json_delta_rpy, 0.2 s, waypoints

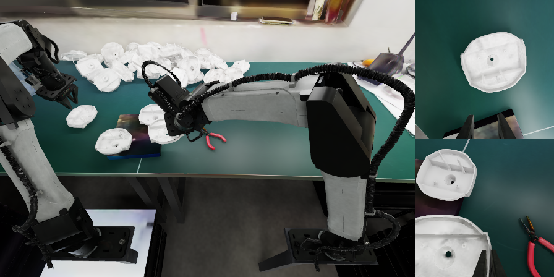R 329 93 109, 58 22 -79, 33 -94 -2, 5. L 412 487 120, 10 6 -99, 95 -29 8, 25. Camera -86 3 563, 62 1 -79, 1 -100 0

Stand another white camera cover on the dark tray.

{"right": {"position": {"x": 1.0, "y": 28.0, "z": -3.1}, "rotation": {"roll": -2.0, "pitch": -0.6, "yaw": -0.8}, "grip": 0.00}, "left": {"position": {"x": -12.9, "y": 13.8, "z": 0.8}, "rotation": {"roll": -3.2, "pitch": 4.9, "yaw": 7.3}}}
